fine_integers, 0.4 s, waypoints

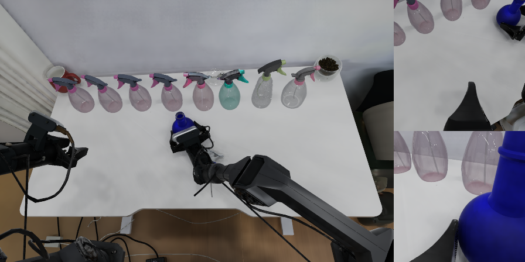R 444 126 34, 88 38 -28, 40 -92 0, 86. L 275 380 273, 51 -26 -82, -46 -89 0, 54. Camera 2 -1 850, 47 9 -88, 0 -100 -10
44435,12579,3445,-22889,-4770,-17105,8590,27492,38018,27289,27869,-6787,8732,5450

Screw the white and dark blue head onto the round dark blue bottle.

44798,12001,5030,-22944,-4658,-17114,4498,27880,35771,26544,28262,-6454,8162,5584
